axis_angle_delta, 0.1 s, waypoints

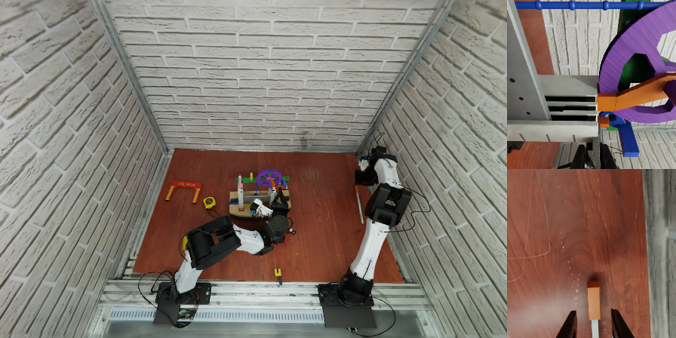R 487 -499 55, 19 -7 -98, -16 -99 4, 30. L 337 -63 178, 99 -13 0, 1 1 100, 13. Camera -107 56 915, 62 -1 -79, 1 -100 2

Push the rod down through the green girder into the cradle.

right position: 0.6 -0.3 -2.3; rotation: 0.28 0.29 0.92 0.2; gripper: 3.0
left position: 0.0 -0.1 0.0; rotation: -0.02 -0.26 0.97 0.2; gripper: 0.0
